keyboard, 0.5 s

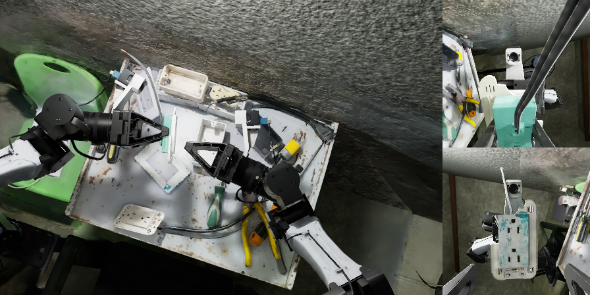R -51 900 207, -91 -4 41, 3 99 16, 94. L -109 889 237, 100 2 -8, 1 -98 -18, 36. Camera 1121, 0 97 23, 100 0 0

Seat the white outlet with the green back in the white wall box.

R> a3 r2 L> x36
